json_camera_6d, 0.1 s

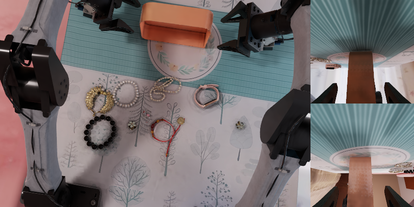R 177 -179 716, -69 0 72, -15 98 -14, 71. L -58 -223 718, 70 25 67, 21 -97 14, 72. Camera 751, 0 -15 -99
{"right": {"position": [0.177, -0.179, 0.716], "rotation": [0.704, 0.208, 0.679, -0.149, 0.978, -0.145], "gripper": 0.071}, "left": {"position": [-0.058, -0.223, 0.718], "rotation": [-0.685, -0.048, 0.727, 0.211, -0.968, 0.135], "gripper": 0.072}}

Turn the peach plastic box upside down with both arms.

{"right": {"position": [0.171, -0.186, 0.707], "rotation": [0.662, 0.231, 0.713, -0.173, 0.973, -0.154], "gripper": 0.072}, "left": {"position": [-0.061, -0.227, 0.713], "rotation": [-0.670, -0.018, 0.743, 0.185, -0.972, 0.143], "gripper": 0.072}}
